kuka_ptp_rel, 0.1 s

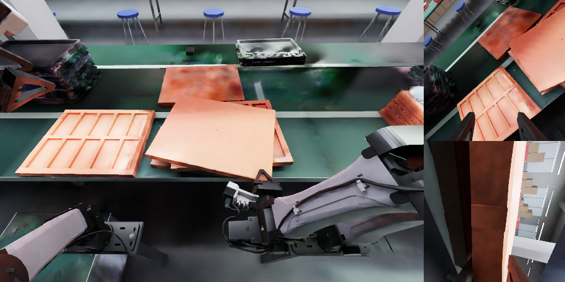R joints 90 93 28 -37 73 14, 156 -147 63, 96 -6 -29, 29 -3 96, 34. L joints 31 53 94 -85 36 63, 190 311 387, 80 -21 -57, -51 -73 -45, 50. Camera -86 -5 551, 62 2 -79, 1 -100 -1

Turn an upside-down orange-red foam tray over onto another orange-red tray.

R: PTP_REL {A1 -0.22, A2 -2.73, A3 1.22, A4 -5.81, A5 2.40, A6 0.70}
R: GRIP(0.0)
L: GRIP(49.9)
